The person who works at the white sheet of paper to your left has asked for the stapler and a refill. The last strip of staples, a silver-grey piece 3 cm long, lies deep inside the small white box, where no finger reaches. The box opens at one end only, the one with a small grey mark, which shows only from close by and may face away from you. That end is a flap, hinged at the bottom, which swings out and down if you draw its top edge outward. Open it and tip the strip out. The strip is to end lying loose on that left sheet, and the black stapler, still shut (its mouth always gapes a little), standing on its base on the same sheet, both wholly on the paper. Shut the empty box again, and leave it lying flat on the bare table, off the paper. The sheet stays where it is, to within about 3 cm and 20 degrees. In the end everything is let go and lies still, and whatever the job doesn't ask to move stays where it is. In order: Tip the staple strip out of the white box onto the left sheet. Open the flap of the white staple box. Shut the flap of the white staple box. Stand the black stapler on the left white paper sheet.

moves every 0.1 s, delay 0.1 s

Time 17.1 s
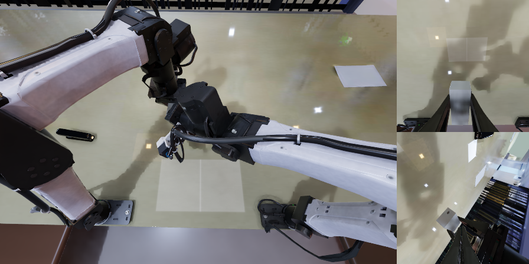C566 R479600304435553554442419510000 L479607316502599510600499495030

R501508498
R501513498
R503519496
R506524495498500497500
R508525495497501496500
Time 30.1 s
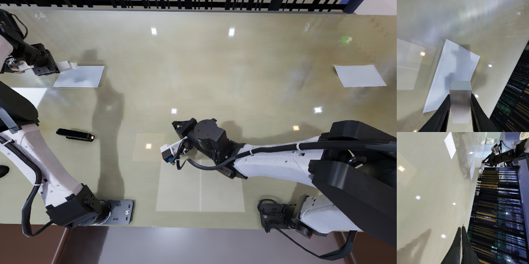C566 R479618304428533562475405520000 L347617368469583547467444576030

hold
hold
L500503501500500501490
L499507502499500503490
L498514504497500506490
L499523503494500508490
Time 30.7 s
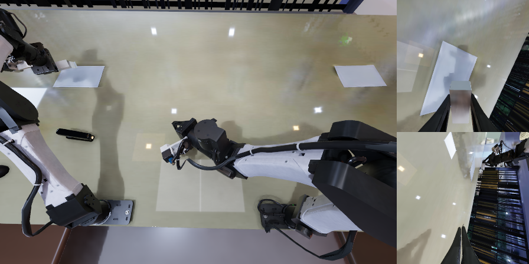C566 R479618304428533562475405520000 L345616369465580548469441575030

L500528503492500509490
L502529503491500510490
L507524503490501512490
L509518502490501514490
L510512499489501516490
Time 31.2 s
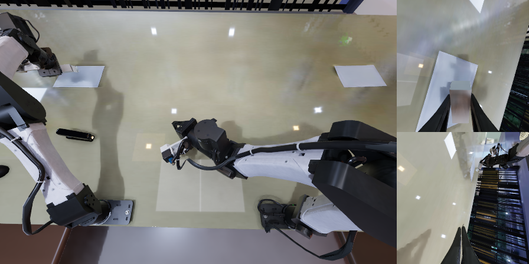C566 R479618304428533562475405520000 L343622372452577543477442578030

L510510496487500517490
L510507495486500518490
L510505496487500519490
L510506495486500519490
L511507493486499518490
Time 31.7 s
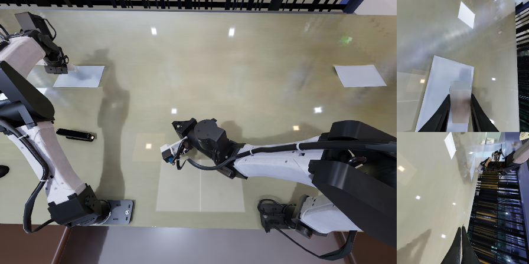C566 R479618304428533562475405520000 L345621374436567536491446584030

L510505494486499519490
L510505494486499519490
L509507493486499517490
L509509492487499514490
L506511491489499509490
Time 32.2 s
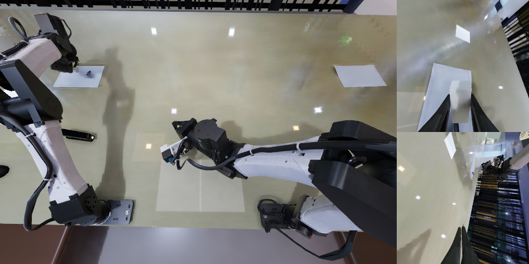C566 R479618304428533562475405520000 L347617375421554530501453588030

L505512492491499505490
L500511491493500503490
L496509490495500501490
L494507488495501500490
L491502487496501499490
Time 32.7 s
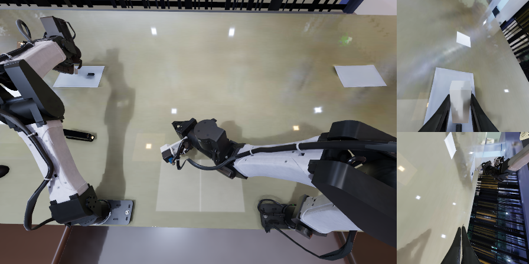C566 R479619304428533562474405520000 L346619374419552527504458591030

L491492483498500498490
L494480481500500496490
L499473483502501496490
L502463487505502496490
L504466492505502497490
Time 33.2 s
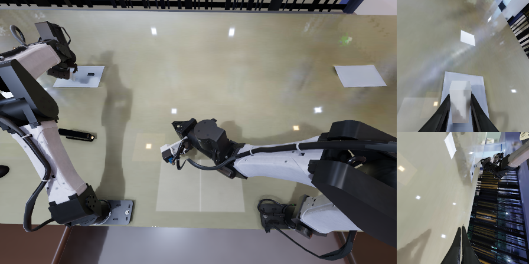C566 R479619304428533562474405520000 L342619368420555524501461592030

L505475494504501498490
L505484495502501498490
L505487495
L505486496
L505486496503501499490
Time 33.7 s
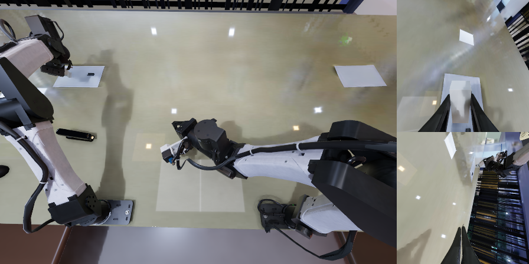C566 R479619304428533562474405520000 L342616368421556525501460592030

L504486496
L502488498
L501492500
hold
L501504500
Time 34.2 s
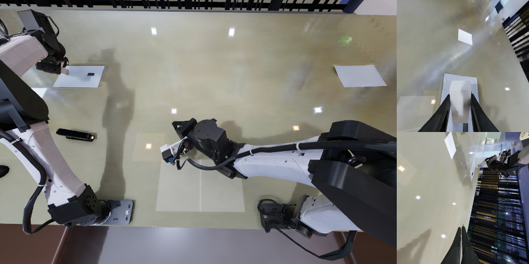C566 R479619304428533562474405520000 L343612366422556527502458591030

L500503500
hold
hold
L500502500
L500502500
L500502500
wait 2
L506501498499502499490
L512499496498504498490
L526494493497509495490
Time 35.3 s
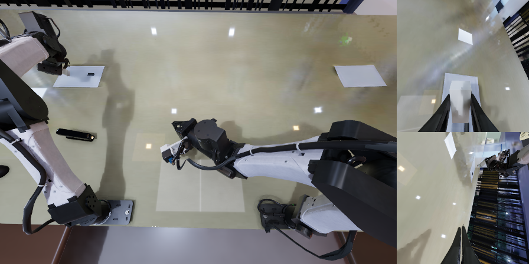C566 R479619304428533562474405520000 L344615365423557527502460592030

L537484492498513494490
L536479495499513495490
L541480497499515494490
L544487495496516493490
L543493493495516492490
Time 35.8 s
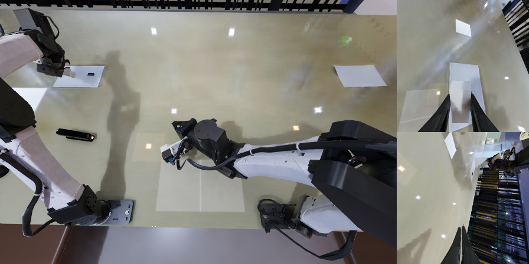C566 R479619304428533562474405520000 L357609360433565536512462592030

L545492493495517492490
L547491492495518492490
L544491492496517493490
L546490493496517492490
L547492491495518492490
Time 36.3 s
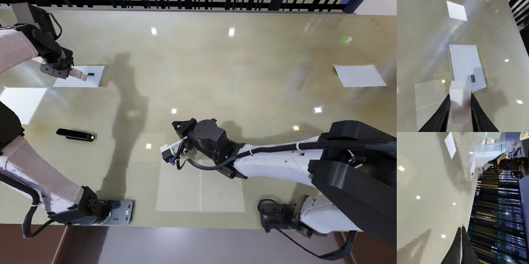C566 R479619304428533562474405520000 L371606355446573542523465591030

L545493492495517492490
L546492491496518492490
L547492490496518492490
L544493490495517493490
L546494491495518494490
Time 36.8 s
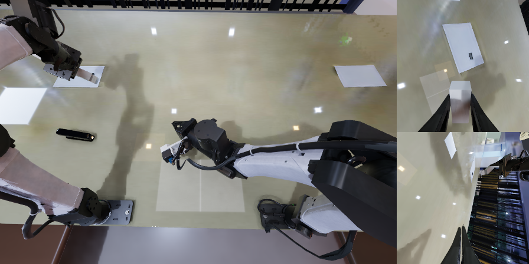C566 R479619304428533562474405520000 L387603350463580547537467587030

L547496490494519494490
L542497490494517495490
L543498489494518497490
L545499487493519498490
L540500488494517499490
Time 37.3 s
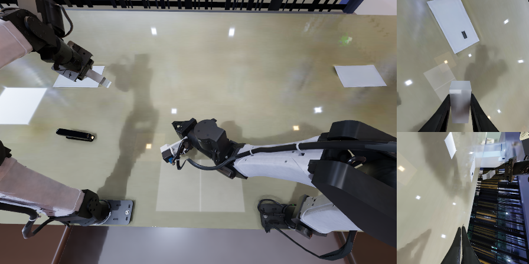C566 R479619304428533562474405520000 L403601345477586546552471580030

L540500489494518500490
L541501486492519501490
L536502488493517501490
L538501488493518501490
L540501486493519502490
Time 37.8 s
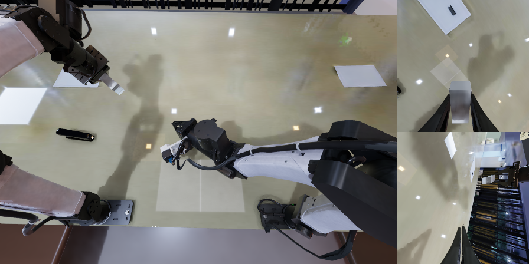C566 R479619304428533562474405520000 L417602341485589542567478571030

L535500488494517501490
L537499488494518501490
L539499486493519501490
L535497489495517501490
L539495491495518501490
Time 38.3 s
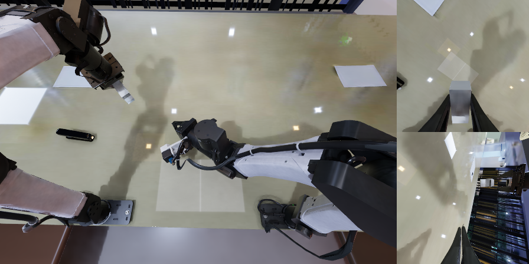C566 R479619304428533562474405520000 L432604333492594534582487555030

L540495491495519501490
L536493495496516500490
L538495495496517500490
L541498493494518501490
L537502495494517501490
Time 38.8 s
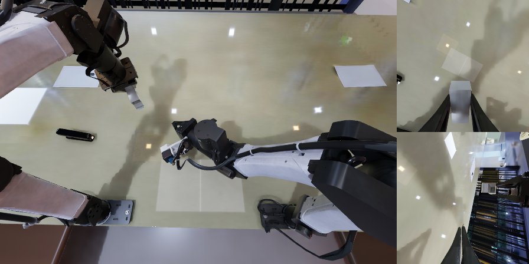C566 R479619304428533562474405520000 L444601328496596529591492540030

L540505495493518501490
L541506493492518501490
L537505495493516501490
L540505494493517501490
L541505492492518501490
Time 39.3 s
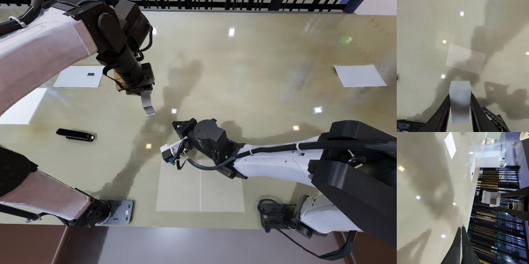C566 R479619304428533562474405520000 L458602324499598521598496522030

L537505493493517501490
L535507493493515501490
L532507494494513501490
L531508495495512500490
L524508496496510500490
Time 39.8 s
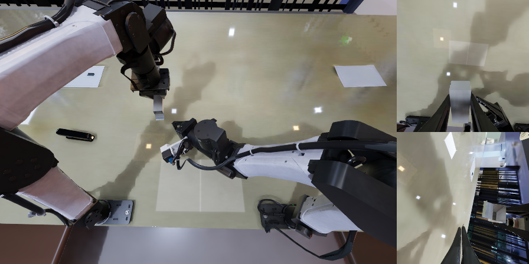C566 R479619304428533562474405520000 L470603319501599514600499503030

L520508496496507500490
L518509497496506500490
L518510497497505500490
L516511497497505500490
L515510497497504500490
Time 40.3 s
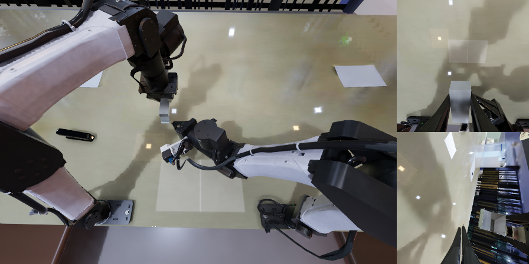C566 R479619304428533562474405520000 L474604317501599513600499499030

L514512497497503501490
L514514497497503501490
L513515497497502501490
L510514498497502501490
L508514498496501501490
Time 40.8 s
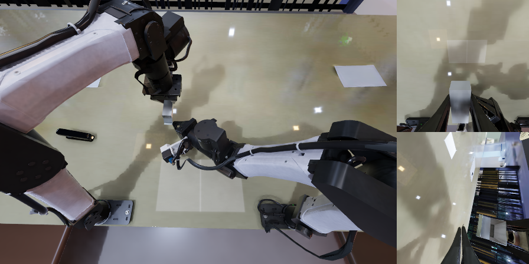C566 R479619304428533562474405520000 L476604317502599513600498497030

L506515498496501501490
L506515498496501501490
L506515497496501502490
L505514497495501502490
L505512497496501501490
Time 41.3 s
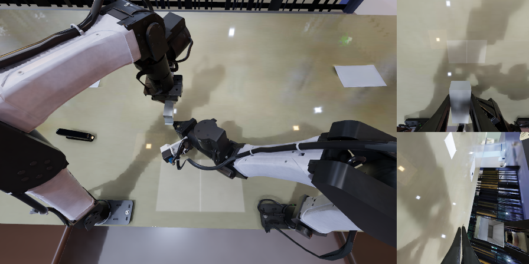C566 R479619304428533561474406520000 L477607317501599511600499496030

L503506498
L502501498
R500498500 L502501498
R500498500 L502501499
L502501498
L502501499
L502501499
R500498500 L502500499
R500498500
R500497501
R499497501
R499496499
R499495497
R498493494
R498490490
R498487488
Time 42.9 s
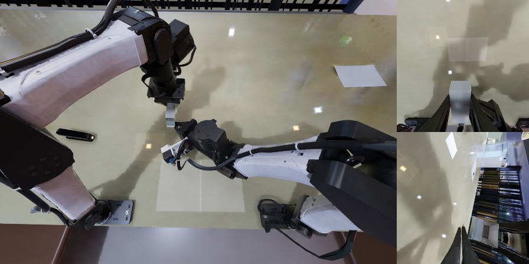C566 R480620303429534561473406521000 L478608316501600509600499496030

R497483486 L499498502
R496481487 L498498503
R497481488 L498498503
R498483491 L498498503
R499486493 L497498503
